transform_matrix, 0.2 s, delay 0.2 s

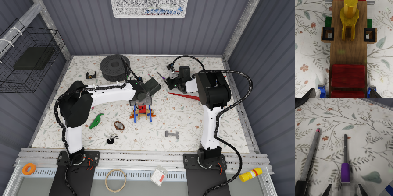R 499 -145 25, 67 51 -54, 60 -80 0, 33. L 305 14 70, 48 6 -88, 10 -99 -1, 69. Camera -189 -47 818, 56 3 -83, 3 -100 -1
right matrix: 0.433 0.603 0.670 0.499 0.328 -0.798 0.506 -0.145 0.840 0.001 -0.543 0.025; gripper: 0.033
left matrix: 0.873 0.102 0.477 0.305 0.084 -0.995 0.060 0.014 0.481 -0.012 -0.877 0.070; gripper: 0.069

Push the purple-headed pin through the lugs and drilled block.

right matrix: 0.436 0.600 0.671 0.507 0.327 -0.800 0.503 -0.141 0.839 0.000 -0.545 0.018
left matrix: 0.867 0.096 0.489 0.313 0.092 -0.995 0.033 0.009 0.490 0.016 -0.872 0.060; gripper: 0.071
